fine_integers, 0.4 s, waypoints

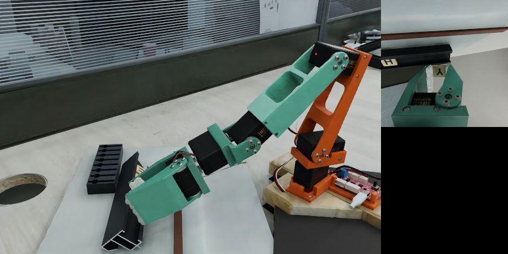R 174 111 67, 80 43 -43, -42 90 12, 16. Camera 53 400 298, 21 -88 -42, -97 -23 -1
17437,11109,6726,-3624,19996,3950,1560

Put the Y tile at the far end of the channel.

18010,11592,6000,-3854,19892,3890,920
